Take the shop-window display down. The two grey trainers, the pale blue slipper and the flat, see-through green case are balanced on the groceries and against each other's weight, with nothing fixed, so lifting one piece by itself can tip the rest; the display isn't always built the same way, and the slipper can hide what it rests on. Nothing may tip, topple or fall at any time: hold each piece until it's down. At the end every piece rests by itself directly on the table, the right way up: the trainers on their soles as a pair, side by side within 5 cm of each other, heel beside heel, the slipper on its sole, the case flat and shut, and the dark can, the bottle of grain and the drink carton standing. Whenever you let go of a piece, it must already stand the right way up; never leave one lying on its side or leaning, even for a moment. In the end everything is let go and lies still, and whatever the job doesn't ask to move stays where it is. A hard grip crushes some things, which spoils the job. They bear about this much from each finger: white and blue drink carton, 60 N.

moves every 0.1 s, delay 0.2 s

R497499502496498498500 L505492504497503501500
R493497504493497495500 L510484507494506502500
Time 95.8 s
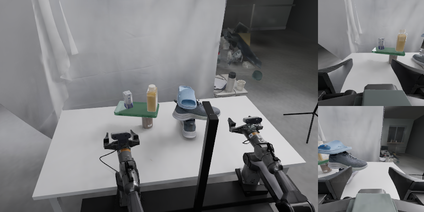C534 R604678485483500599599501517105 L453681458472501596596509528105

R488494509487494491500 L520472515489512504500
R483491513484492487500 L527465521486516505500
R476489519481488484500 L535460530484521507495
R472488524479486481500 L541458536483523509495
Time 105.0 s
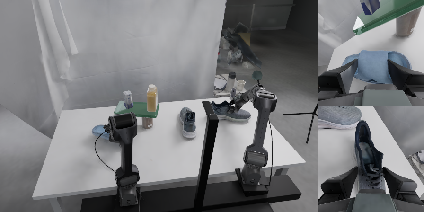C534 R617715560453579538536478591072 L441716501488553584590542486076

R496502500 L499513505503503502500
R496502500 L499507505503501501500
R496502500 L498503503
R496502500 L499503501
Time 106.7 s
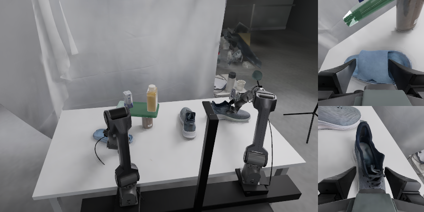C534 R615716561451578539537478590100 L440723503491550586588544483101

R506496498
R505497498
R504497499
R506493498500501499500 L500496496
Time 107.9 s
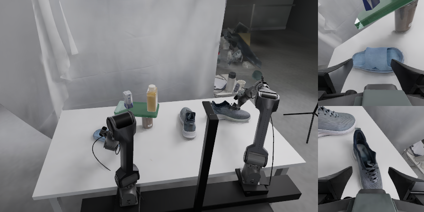C534 R620704559457579543549480585104 L439714493489550586589544485103

R431481479485518507500 L507448543501488494494
R437492478485518506500 L511445543502488493488
R444498479485517505500 L513447539502487491488
R445502479485518505500 L517445537502486489488
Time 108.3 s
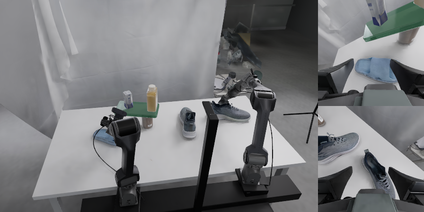C534 R600694555460582540565495576104 L440700503484551584591540493096

R444504478485519504500 L520442538502485487488
R443507477485521504500 L523446538501482483489
R443508477486522503500 L525453538499480480494
R445510479487523503500 L524466536497478478500
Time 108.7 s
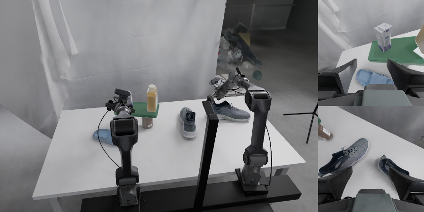C534 R581694548463587532578510562104 L445680517476550583595530509078

R446510481489524503500 L524476534496476477500
R447511484490524504500 L519490527496479480500
R448512488491525504500 L515498521496482483500
R458511493494521504500 L509503512497489490500
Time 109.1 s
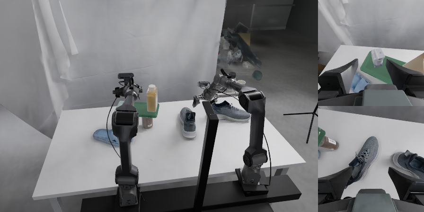C534 R563697540468591527590520540104 L453666530469557576594508533075

R467507498497517504500 L506503506498494495500
R480502502500510503500 L504502502499498498500
R490499505502505502500 L503501501
R495498506503502501500 L503501501
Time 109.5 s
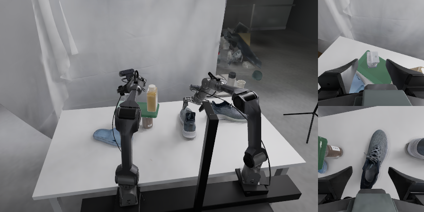C534 R550701535471592525595525517104 L455666534466563569589499545075

R496498506 L503501501
R496499506 L502501501
R496499505
R497499504
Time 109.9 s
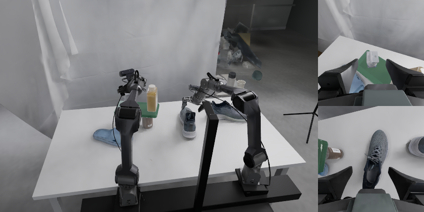C534 R549701535471592526596526515104 L456667534466564569589499545075

R497499502
R498500501
hold
hold
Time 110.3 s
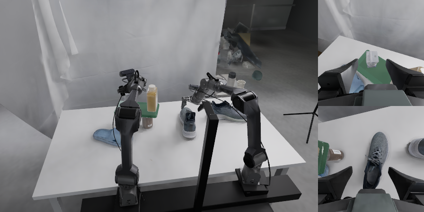C534 R548700537471591528595526515104 L456667534466564569589499545074

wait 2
R500503501499500500500 L500503502
R501506502498500499500 L499505504
R501513503496501497500 L497511508
R502520503494501496500 L496516511
R504526503492501495500 L493521514
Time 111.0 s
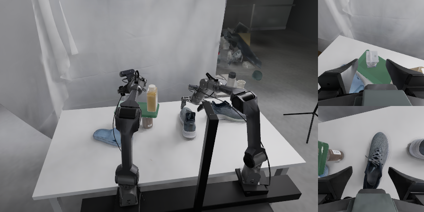C534 R548701537471592528595526515104 L456668535466564569589499545074

R505530502491501494500 L490525516
R504526501493500495500 L488522514
R504521500495500497500 L488518512
R504512499497500498500 L491512508
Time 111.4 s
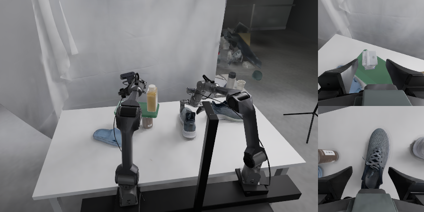C534 R547709539475594522597522513104 L456674539468565569590498544074

R504507499 L492508505
R504503499498501500494 L493504502500500501494
R504502500499501500494 L494502501500500501494
R504502500499501500488 L495502500500500501488
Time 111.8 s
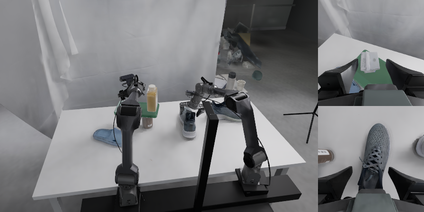C534 R547713539477595520597521512102 L454678542468565569590497544072

R503502499499501500488 L496501500500500501488
R503502499499501500488 L496501500500500501488
R503502499499501500488 L496501500500500501488
R503502499499500500488 L497501500500500501488
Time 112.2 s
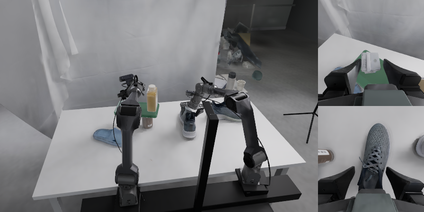C534 R548713539477595520597521512088 L454678542467564569589497545058

R501502498499500500488 L500501500500501501488
R500501498499499500488 L501500500500501501488
R499501497499499500488 L501500500500501500488
R498501497499499500488 L500501500500500500488
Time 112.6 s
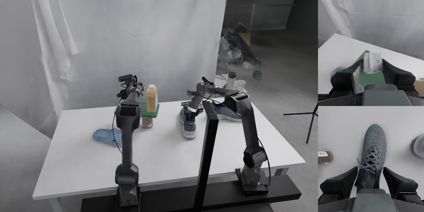C534 R550714540477595520597521510070 L453679542467564569589498545045

R498501497499499500494 L500500499500500500494
R498501497499499500494 L501500499500500500494
R498501497500499500494 L500501499500500500494
R498501498500499500504 L500500499500500500504
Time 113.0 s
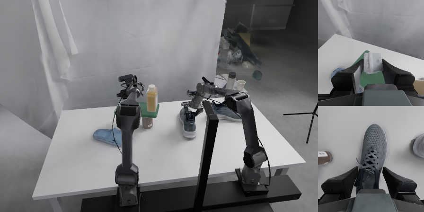C534 R550714540477595520597521510070 L453679542467564569590498544044

R498501498 L499500499
R499501498
R499501498
R499501498
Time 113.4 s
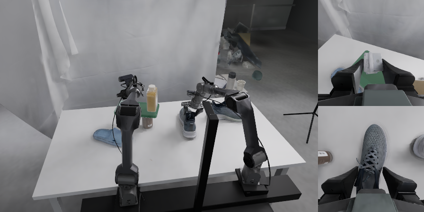C534 R549714540477595520597521511070 L453679542467564570590498544044

R499500498
R499500498
R499495498499502500500 L500497500
R499490498499504500500 L500494500
R500480494499511500500 L500488500
R502471494500518500500 L499481500
R506467493502522501500 L496476500
R510465495504524501500 L494471502503499500500
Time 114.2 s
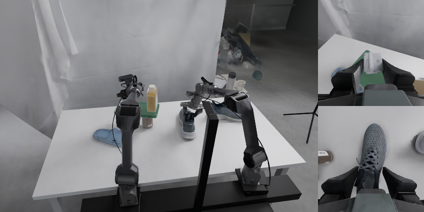C534 R548713537479596518598521506070 L453678542467565569590499544044

R516469494505527501500 L482467503504498500500
R520475491504529501500 L471466504504498500500
R525480487504531501500 L456471504504498500500
R528483487505531501500 L446476504504498500500
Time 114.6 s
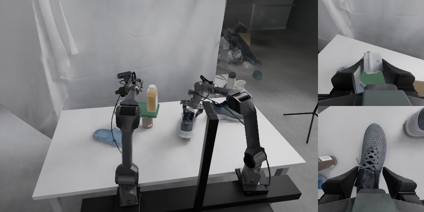C534 R549707531485597520596519482070 L450673541466566567589500546044

R532484490506531501500 L439487505504498500500
R534484494507531502500 L435495506504498501500
R537485498507530502500 L437504507505499501500
R540486501507530501500 L439509509506499502500
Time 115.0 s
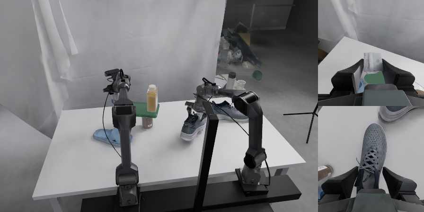C534 R557706521495597522586516452070 L431672541464567565587500549044

R540487505507528501500 L445511510507499502500
R541488509506527501500 L451514509506499502500
R546490514506528501500 L451519509506499501500
R550491517506529500500 L449522509506499502500
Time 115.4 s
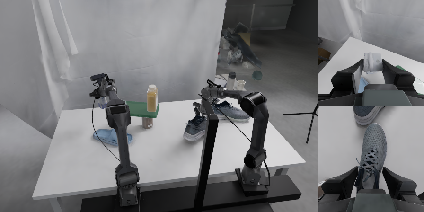C534 R568706517503597524569515429070 L411680542462567563586500552044

R555493521506530500500 L445523509507499502500
R559494524505530500500 L443524508506499502500
R562496528505530499500 L444523509507499503500
R565498531505530499500 L445519510507498503500
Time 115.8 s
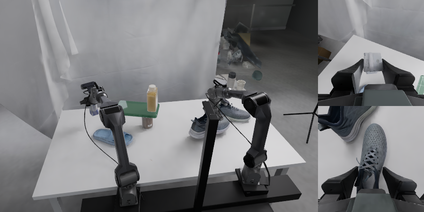C534 R581707519510597522545515412070 L395695542461568562585500553044

R564501531505530498500 L452516510508498504500
R562502532505529499500 L459514510508498504500
R548500529506524499500 L472506510507499504500
R537500525506520499500 L482499510507499504500
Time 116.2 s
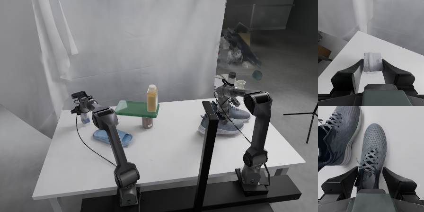C534 R600710524518597517516514402070 L379710543461569561584499555044

R524501521506514499500 L490493509507500504500
R516504518506509499500 L493496507506500503500
R516505516505506498500 L494496505505500502500
R516506515504504498500 L495497504504499501500
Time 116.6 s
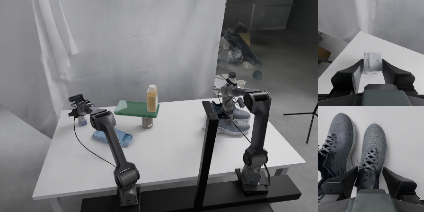C534 R607713527520597515498515401070 L374714544459566563584499555045

R516505514504503497500 L496497503503499501500
R516504514504502497500 L496496503
R516504514504502497500 L496497503
R516504514504502497500 L497497503
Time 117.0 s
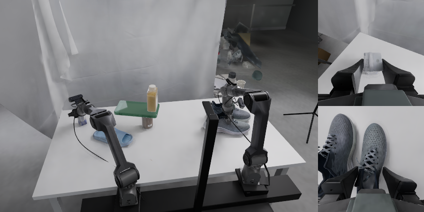C534 R607713528520597515496516401070 L374714544459565564584499555045

R516505514504502497500 L497496503
R516505514504502497500 L497497502
R516505514504502497500 L497497502
R516504514504502497500 L498497502
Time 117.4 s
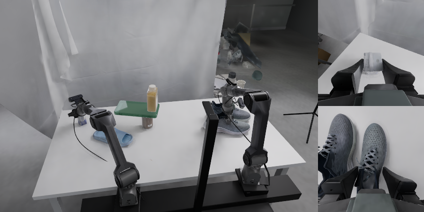C534 R607713528520597515495516401070 L374714545458564565584499555045

R516505514504502497500 L499497501
R516505514504502498500 L499497501
R516504514504502498500 L499497500
R516504514504502497500 L499498500
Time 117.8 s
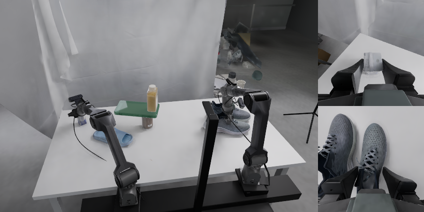C534 R607713528520597515495516401070 L373714545458563565584499555045

R516505514504502497500 L500498500
R516505514504502497500 L499498500
R516504514504502497500 L500498500
R516504514504502497500
R516505514504502498500
R516504514504502498500
R516504514504502497500
R516504514504502497500
R515502512504503497500
R514499511504504497500 L500500500
R515494511504504497500
R516490511503505497500 L500501500
R518490512503504497500
R520489513503504497500
R519492513504503497500
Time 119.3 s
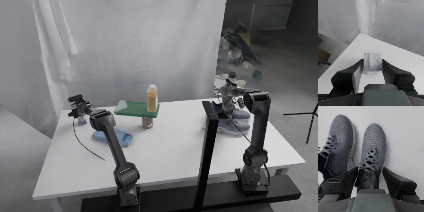C534 R607713528521597515494517402070 L373714545458563565583499555045

R517494512504503497500
R514498511504502498500
R514503510503503498500
R514504510503503498500
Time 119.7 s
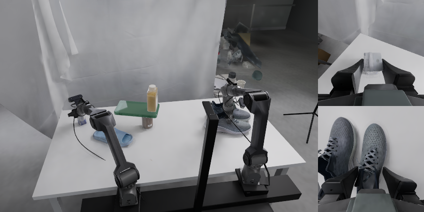C534 R608713529521597515493517402070 L373714545458563565583499555045

R514505510503503497500
R514504510503502497500
R514504510503502498500
R514504510503502498500
R515504510503502498500
R514504510503502498500
R514504510503502498500
R514504510503502498500
R514504510503502498500
R507503505502501499500
R500501500500500500500
R501501501500500500535 L500500500500500500536
R503502501500501500535 L500500500500500500536
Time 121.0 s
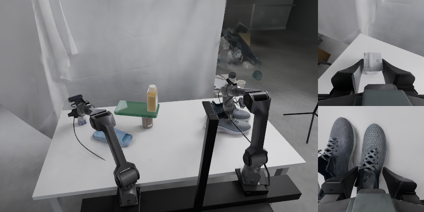C534 R608713529521596515493517402070 L373714545458563565583499555045

R504501503501501499524 L500501500499500500524
R506500504501501499506 L501501500499500499505
R507499505
R507499505
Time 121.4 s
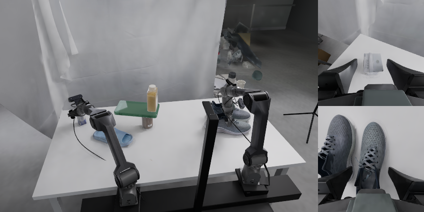C534 R607714528521597514494516401104 L373714545457563565583499555079

R506499505
R505493505501500499500 L502499497
R503488505501498499500 L504497494
R499475504501494500500 L508487488
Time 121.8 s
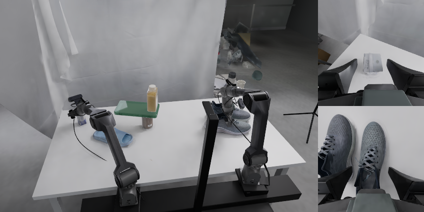C534 R608714528521597514493516401104 L373714545458563565583498555079

R496464502501491500500 L512478484
R486461496504488504500 L519468481499501500500
R476463491508486509500 L526463480499503500500
R465474487513483514500 L542462483497506499500
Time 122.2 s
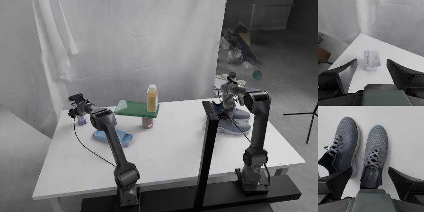C534 R607706530520596518502518402104 L376708541458563565583498555079

R458485484516481517500 L555463486495509499500
R453492485519479518500 L568464490494512498514
R451493487521478517500 L573466491494514499514
R447492488523478516500 L573467489494514499507
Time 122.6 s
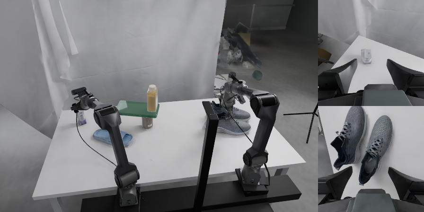C534 R598701525503595532514531406104 L388695536462565566586498551082

R444492488525478515500 L572468487495514500500
R438492489526480514494 L572469484495514500500
R434491490527482514494 L572470483495514500500
R430490492526486514488 L572471482496515500500
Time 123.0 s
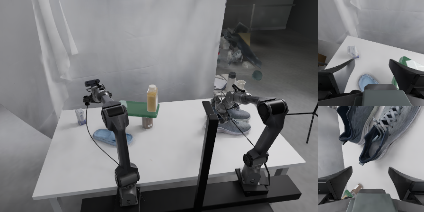C534 R581701521477583550528555422103 L411682533473568568593499538092

R427488494525489514488 L572472481496515499500
R425489493523492514488 L572474480497515499500
R423493491520494513488 L572475480497516499500
R426496487517497509488 L573477481498516499500
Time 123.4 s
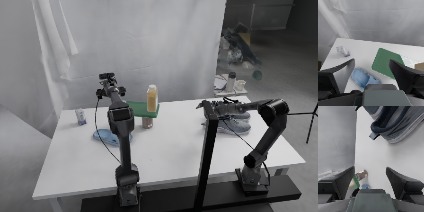C534 R557699517456563564531578445088 L435670528485570570598499522092

R427497484515498507488 L574479482498517499500
R426495484514500506488 L575481486499517499500
R425491485514502507488 L575484489499518499500
R425490489514506507488 L569491495500516499500
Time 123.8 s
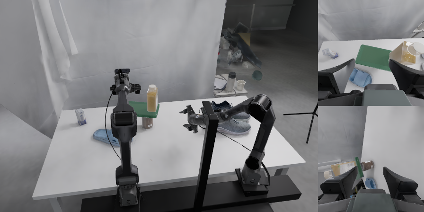C534 R532701512447547570527588461070 L459661522499571571600498503092

R425489491514510508493 L564496499500515500500
R428491498513514509500 L549504506500511500500
R432492503513516510500 L536511513499507501500
R440495510512516510500 L520519518499503501500
